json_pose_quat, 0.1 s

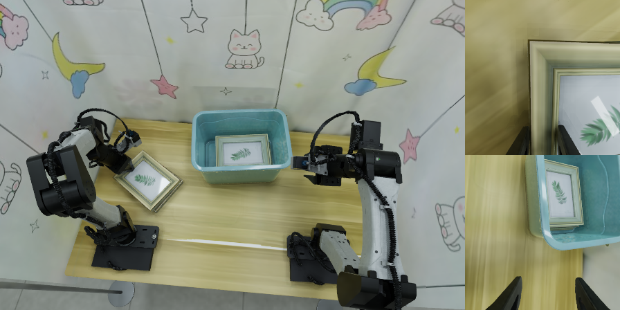R 184 -233 243, 34 50 -79, 92 0 40, 52. L 235 355 41, 12 -27 -96, -56 -81 15, 27. Camera -162 -40 955, 46 3 -89, 7 -100 1
{"right": {"position": [0.184, -0.233, 0.243], "rotation": [0.041, -0.631, -0.707, -0.318], "gripper": 0.052}, "left": {"position": [0.235, 0.355, 0.041], "rotation": [0.111, 0.947, -0.284, 0.099], "gripper": 0.027}}

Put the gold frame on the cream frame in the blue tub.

{"right": {"rotation": [0.041, -0.631, -0.707, -0.317]}, "left": {"position": [0.236, 0.355, 0.074], "rotation": [0.109, 0.949, -0.279, 0.103], "gripper": 0.000}}
